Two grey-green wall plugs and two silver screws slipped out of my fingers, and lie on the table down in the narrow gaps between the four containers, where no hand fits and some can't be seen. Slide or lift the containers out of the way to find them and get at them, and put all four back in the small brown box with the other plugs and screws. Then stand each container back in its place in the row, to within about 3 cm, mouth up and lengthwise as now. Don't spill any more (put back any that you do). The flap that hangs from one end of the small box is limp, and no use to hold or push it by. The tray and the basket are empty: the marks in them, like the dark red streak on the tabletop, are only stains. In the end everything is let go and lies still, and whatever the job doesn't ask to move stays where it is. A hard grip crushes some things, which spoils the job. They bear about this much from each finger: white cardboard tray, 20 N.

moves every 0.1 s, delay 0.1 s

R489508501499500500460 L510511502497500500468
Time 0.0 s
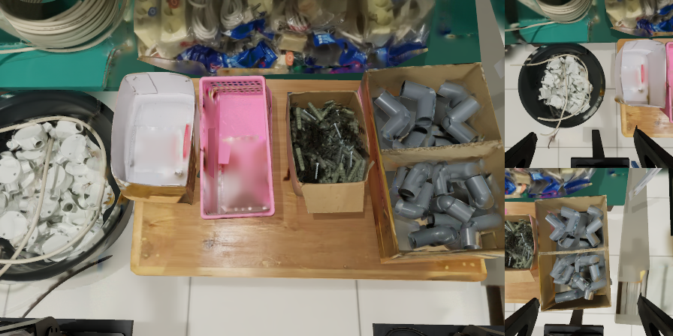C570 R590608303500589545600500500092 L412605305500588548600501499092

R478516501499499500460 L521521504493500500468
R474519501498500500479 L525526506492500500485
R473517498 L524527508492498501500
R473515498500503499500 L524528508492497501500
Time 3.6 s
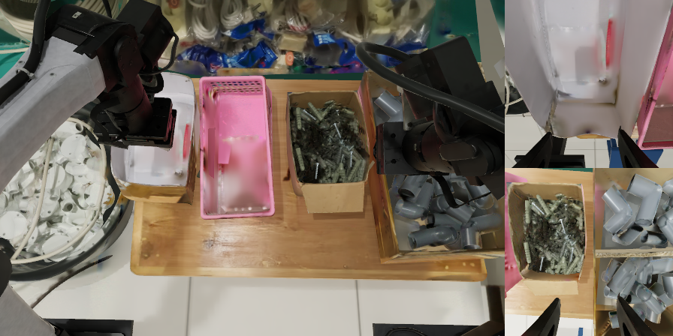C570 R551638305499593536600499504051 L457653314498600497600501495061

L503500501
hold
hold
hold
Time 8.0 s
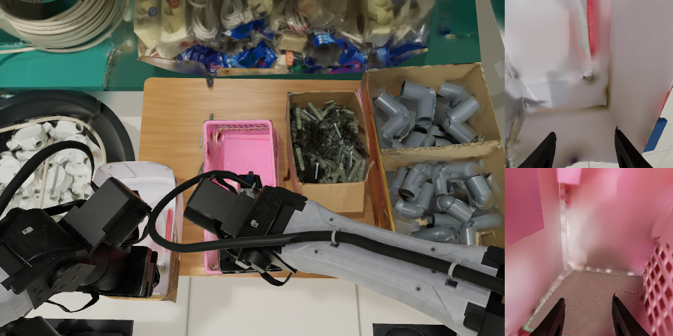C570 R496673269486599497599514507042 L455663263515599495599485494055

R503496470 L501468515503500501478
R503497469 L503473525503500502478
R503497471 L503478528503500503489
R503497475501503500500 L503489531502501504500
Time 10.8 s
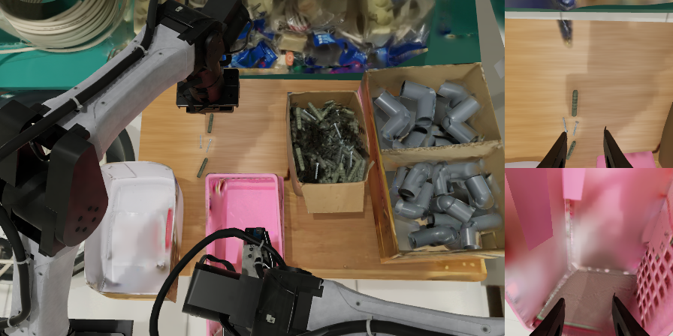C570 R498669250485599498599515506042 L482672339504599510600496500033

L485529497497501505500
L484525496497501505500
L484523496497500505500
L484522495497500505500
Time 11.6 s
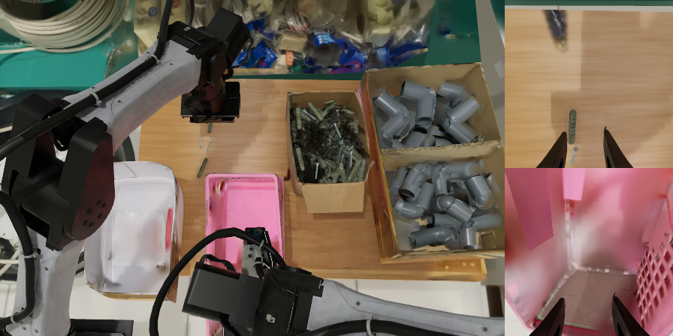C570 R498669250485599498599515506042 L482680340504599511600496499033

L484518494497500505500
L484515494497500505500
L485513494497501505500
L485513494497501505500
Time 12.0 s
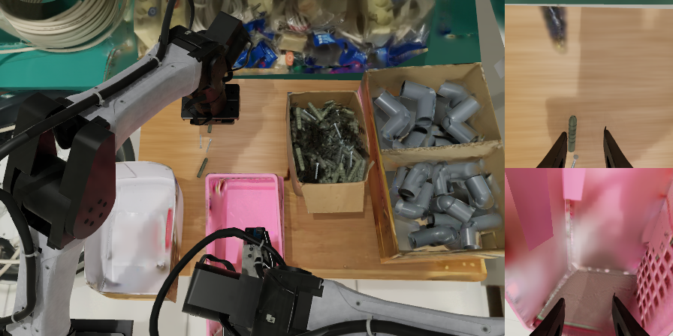C570 R498669250485599498599515506042 L481682340504599511600496499033

L485513494497501505500
L488510496498500504500
L489508497498500504500
L489508496498500504500
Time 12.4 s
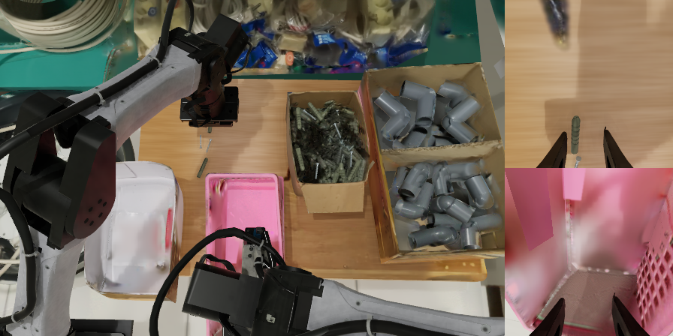C570 R498669250485599498599515506042 L481683339503599510600497499033

L489508497498500504467
L489508497498500504467
L493508496498500502490
L496508495498500502495
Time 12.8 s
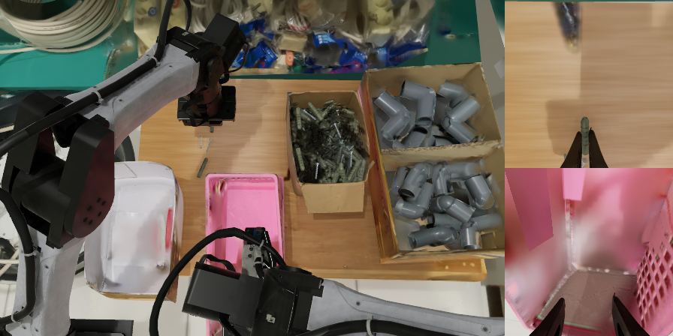C570 R498669250485599498599515506042 L479683340501599510600499499005

L495508495498500502495
L495508495498500502495
L495508494497500502495
L495508494498500502495
L496508495498500502495
L495508495498500502495
L498489496
L500470498498500501495
L514450498504500495495
L531435504513500487495
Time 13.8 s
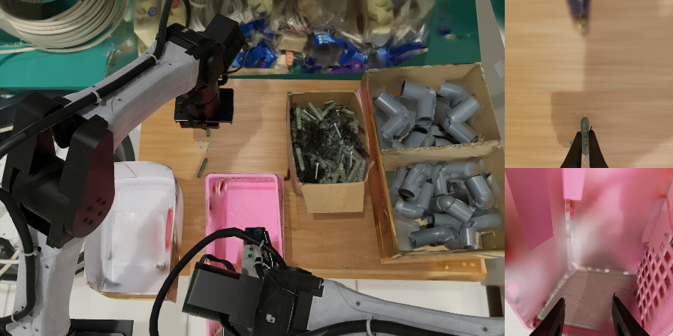C570 R498669250485599498599515506042 L478681337499600506600501499005

L543428495516500483495
L538436494514500485495
L542439486512500485495
L540454485509499486495
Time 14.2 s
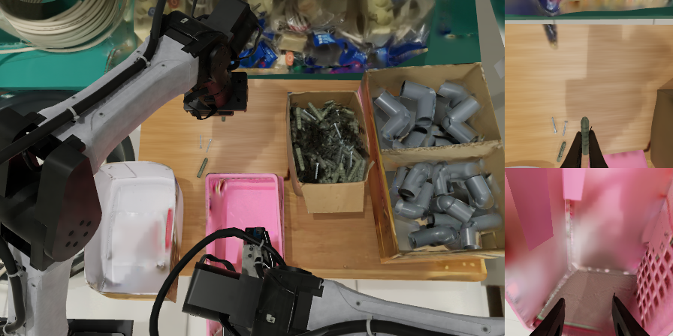C570 R498669250485599498599515506042 L488665337510597520599490497005

L542459484509498486495
L544457483509498486495
L532462486507498488495
L532468488504498491495
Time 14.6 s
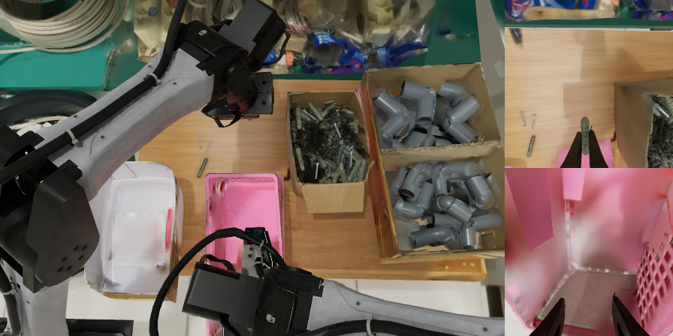C570 R498669250485599498599515506042 L500659334519594527598482495006

L536474490503498494495
L546475491503498495495
L540481494502499495495
L536491494501498497495
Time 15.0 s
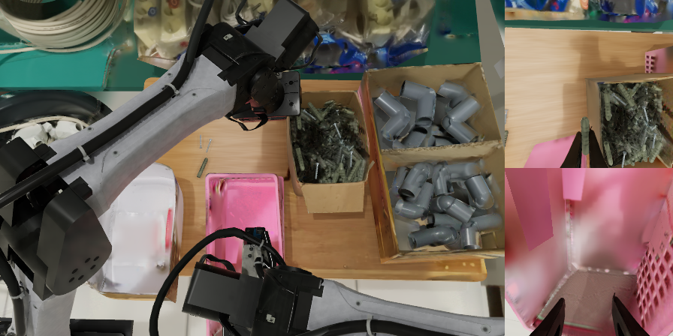C570 R498669250485599498599515506042 L511654331524593529597477494006

L537493495501497498495
L540491497502497498495
L536490495502498498495
L526497496502498498495
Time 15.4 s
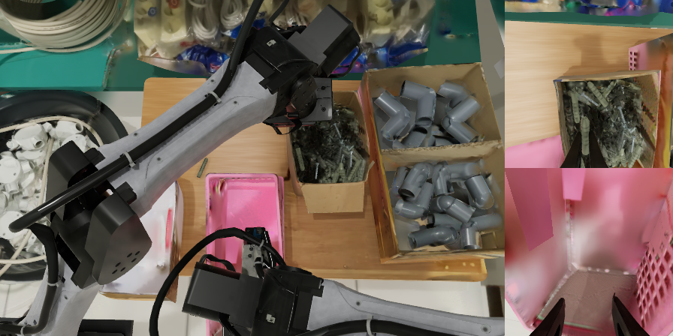C570 R498669250485599498599515506042 L524656329523593528597477494006

L517501500503497498495
L512504501502497498495
L512504500502498498495
L511503498502498498495
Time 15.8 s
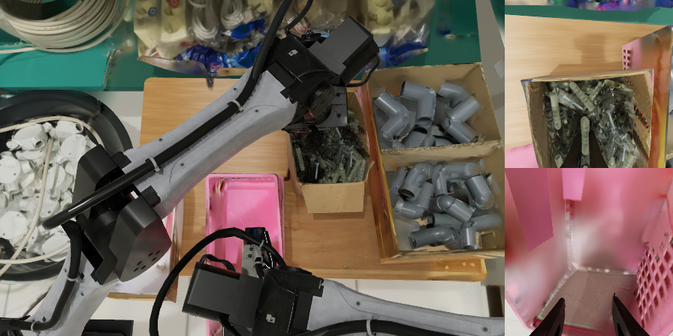C570 R498669250485599498599515506042 L527659329523593528597477496006

L510503498
L508505496
L506508496
L506509496
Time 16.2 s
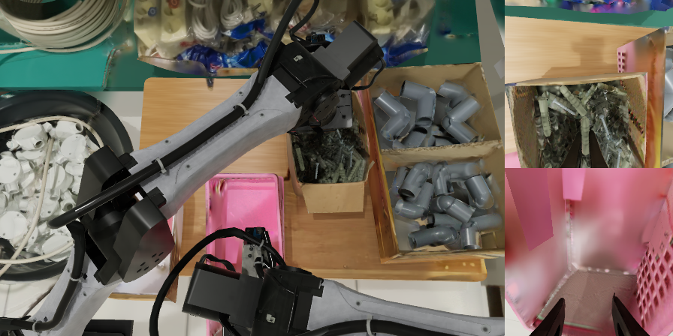C570 R498669250485599498599515506042 L530660329525592530597475496006

L506509495
L505505495
L504502496
L503500497
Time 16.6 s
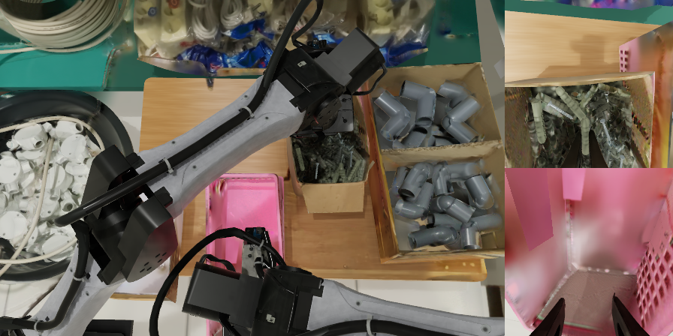C570 R498669250485599498599515506042 L530662329524592530597476496006

L503500497
L503500497
L503499497
L503500497
L502500498
hold
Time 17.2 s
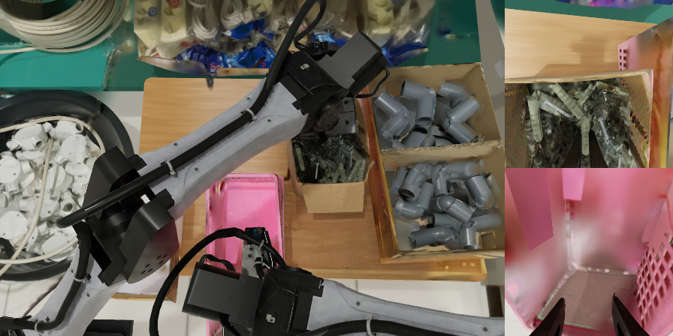C570 R498669250485599498599515506042 L531662328524592530597476497006

hold
hold
L500500500500501500514
L500500500500501500513
L500500500500501500510
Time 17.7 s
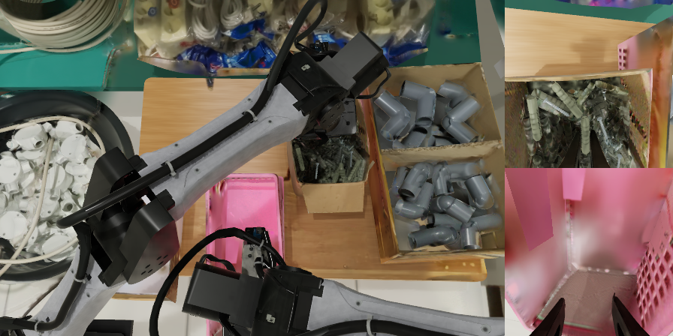C570 R498669250485599498599515506042 L531662328524592531597476497012

hold
hold
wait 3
L496480499
L492461498
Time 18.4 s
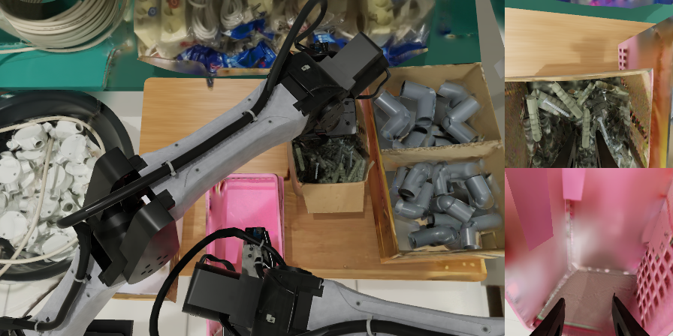C570 R498669250485599498599515506042 L531663328523592530597476497017

L481458501500500499500
L474463506502500496500
L460472504500500498500
L455469505498500499500
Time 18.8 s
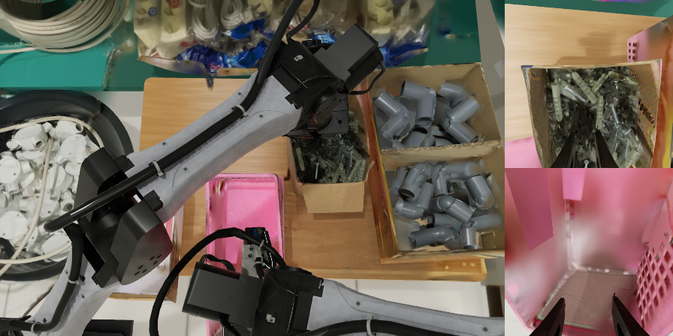C570 R498669250485599498599515506042 L522659327518595526598482498017

L456468504497501500500
L456473501494502502500
L470479498496503501500
L471480499496503500500
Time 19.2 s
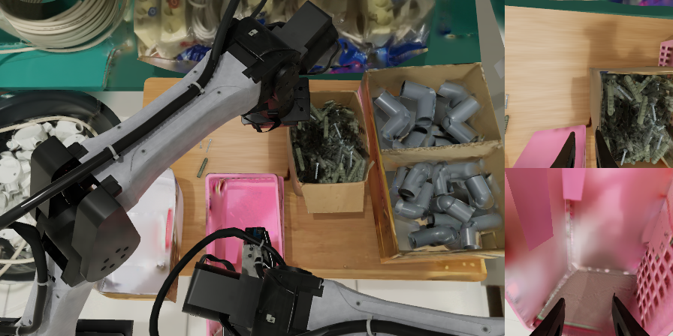C570 R498669250485599498599515506042 L508656329512597520599487501017

L466479498494503501500
L459478498493502502500
L471476502497501500500
L473480502498502499500
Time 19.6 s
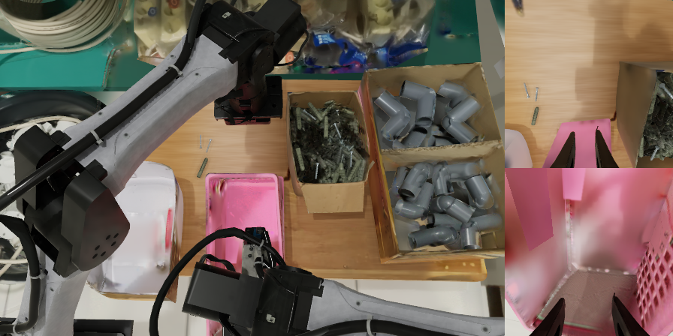C570 R498669250485599498599515506042 L497658328507599511600493501017

L470485500496502500500
L464490498494503502500
L461500499494502503500
L465508499495502502500
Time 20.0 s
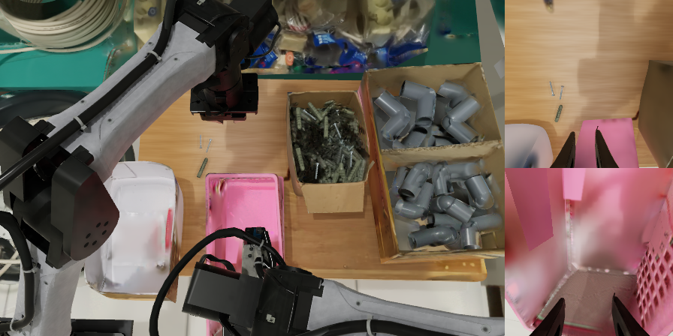C570 R498669250485599498599515506042 L485660329501600503600499501017

L468512497495502502500
L481501500
L485503502
L489507503503501497500
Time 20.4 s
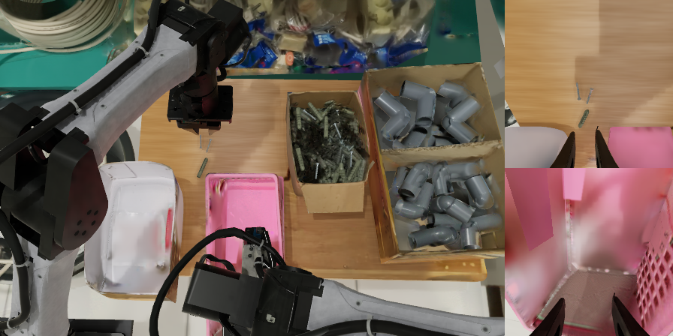C570 R498669250485599498599515506042 L477668328496600496600504499017

L486510500502501497500
L487505501502500497500
L492496502503500497500
L497492503504500497500
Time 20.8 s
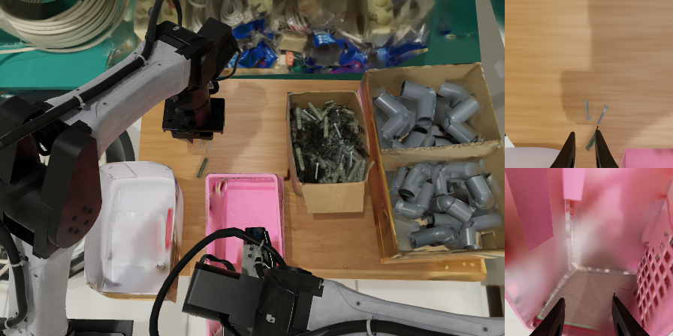C570 R498669250485599498599515506042 L473678327496600494600504499017

L500491504504500496500
L500492503503500496500
L501491503503500496500
L500492504503499497500
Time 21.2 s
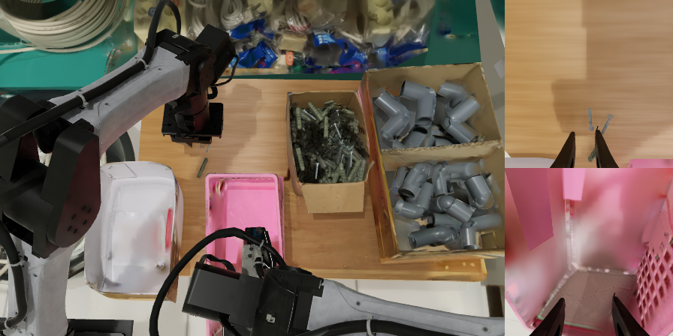C570 R498669250485599498599515506042 L472681327496600495600504498017

L500492504503499497500
L500494504503499497500
L500494503502499497500
L500492502502499497500
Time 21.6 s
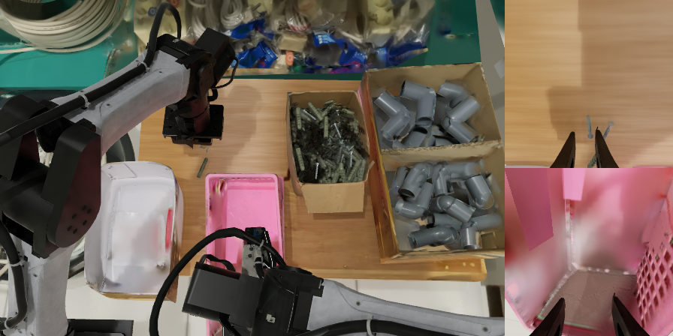C570 R498669250485599498599515506042 L473683327497600496600503498017

L500490503502499497500
L499489503502499498500
L499489503502499498500
L500489503502499498500
L500490503502499498500
L500490503
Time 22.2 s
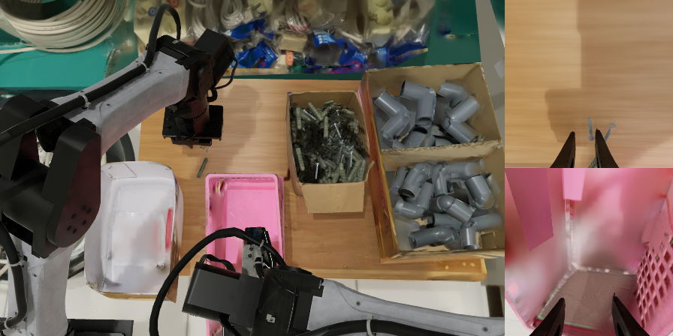C570 R498669250485599498599515506042 L472683327497600496600503498017

L501491502
L502494501
L501498500
hold
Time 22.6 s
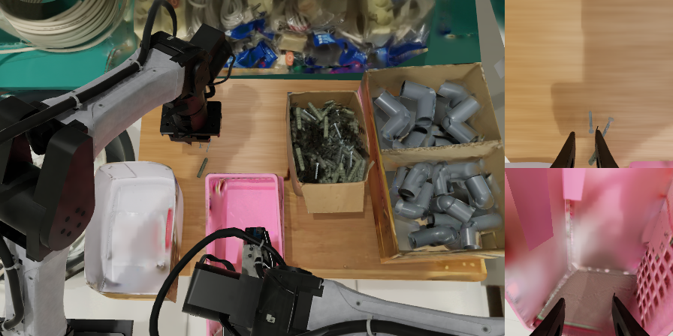C570 R498669250485599498599515506042 L472681328498600498600502499017

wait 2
L501505499
L501510498
L501512498
L501512497
